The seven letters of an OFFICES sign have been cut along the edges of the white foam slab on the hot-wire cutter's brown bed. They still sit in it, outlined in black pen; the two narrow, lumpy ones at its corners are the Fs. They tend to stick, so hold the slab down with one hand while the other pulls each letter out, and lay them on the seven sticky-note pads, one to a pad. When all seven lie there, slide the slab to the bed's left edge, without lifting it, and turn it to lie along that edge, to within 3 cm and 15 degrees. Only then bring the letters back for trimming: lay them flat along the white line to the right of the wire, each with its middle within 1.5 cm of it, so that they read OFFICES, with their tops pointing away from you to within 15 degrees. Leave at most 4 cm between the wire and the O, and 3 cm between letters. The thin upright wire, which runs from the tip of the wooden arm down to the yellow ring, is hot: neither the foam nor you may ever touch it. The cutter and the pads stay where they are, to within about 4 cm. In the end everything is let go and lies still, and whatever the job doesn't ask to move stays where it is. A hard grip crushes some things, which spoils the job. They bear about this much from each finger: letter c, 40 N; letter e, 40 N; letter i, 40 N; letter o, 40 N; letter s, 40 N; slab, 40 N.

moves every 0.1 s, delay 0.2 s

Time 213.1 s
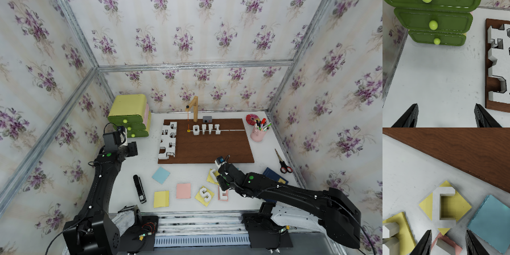C550 R537700326473582550589502545040 L419673358486570570599503517067

R496505502500499500516
R493510504500500500516
R491516505500500500510
R490517506
R492511506
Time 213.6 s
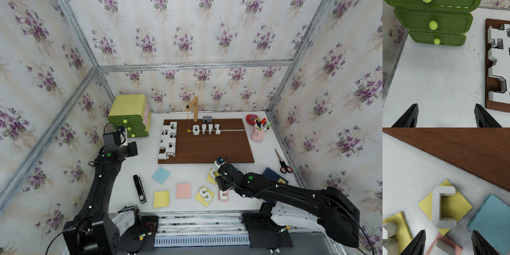C550 R537702326473583550589502545055 L419673358486570570599503517067

R493507506502500503500
R493506506502500503500
R495509505
R495507504
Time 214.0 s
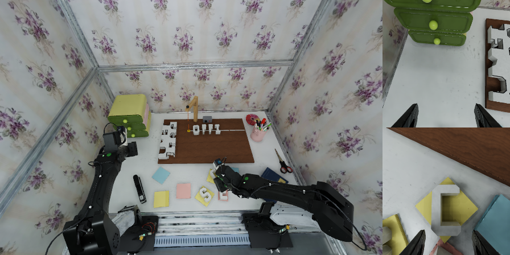C550 R536706326474583549589501545055 L419673358486570570599503517067

R496506504
R495506504
R496508504
R496508503
